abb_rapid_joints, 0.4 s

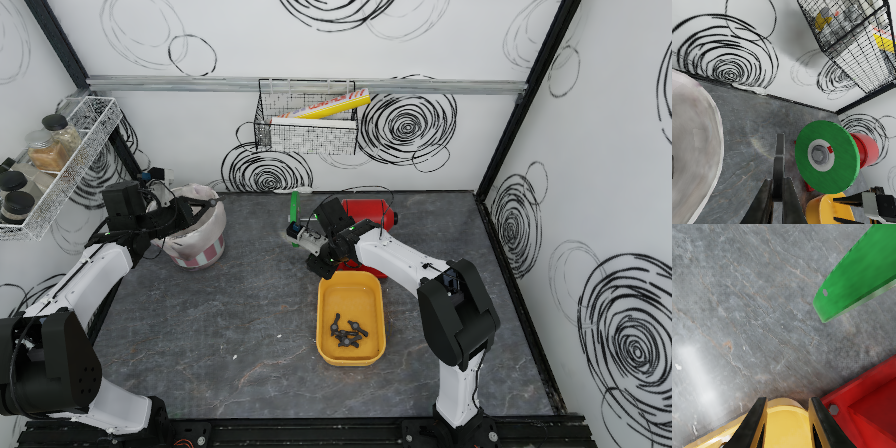R joints 33 107 83 -35 -13 -25, 369 -12 136, 29 46 -84, 88 -47 5, 31. L joints 6 87 66 -6 37 -25, 448 248 265, 76 -53 -37, -21 -74 64, 8. Camera -133 -55 883, 64 -1 -76, -1 -100 1
T_ROB_R: MoveAbsJ [33.2,107.1,83.0,-34.8,-12.8,-25.3], vmax, fine, tool0;
T_ROB_R: g_MoveTo 31.3;
T_ROB_L: MoveAbsJ [5.9,87.5,65.5,-5.9,37.0,-24.7], vmax, fine, tool0;
T_ROB_L: g_MoveTo 7.8;

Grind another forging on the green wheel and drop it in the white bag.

T_ROB_R: MoveAbsJ [33.7,105.6,79.8,-42.9,-10.9,-11.2], vmax, fine, tool0;
T_ROB_R: g_MoveTo 31.9;
T_ROB_L: MoveAbsJ [7.8,96.3,78.6,-19.1,23.9,-20.2], vmax, fine, tool0;
T_ROB_L: g_MoveTo 0.0;
